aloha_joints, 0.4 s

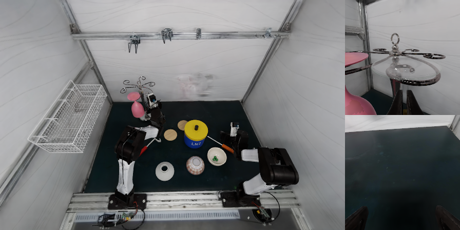R joints -5 90 24 37 -4 1, 387 -325 63, 88 0 -47, -3 -100 -5, 93. L joints -24 120 71 69 -50 15, 536 209 260, 87 45 22, 46 -89 1, 7. Camera -131 64 888, 64 -1 -77, -2 -100 0
[-0.419, 2.094, 1.238, 1.201, -0.869, 0.270, 0.07, -0.087, 1.564, 0.416, 0.653, -0.068, 0.024, 1.00]

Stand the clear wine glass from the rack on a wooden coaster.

[-0.436, 2.101, 1.262, 1.222, -0.855, 0.080, 0.00, -0.087, 1.564, 0.416, 0.653, -0.068, 0.024, 1.00]
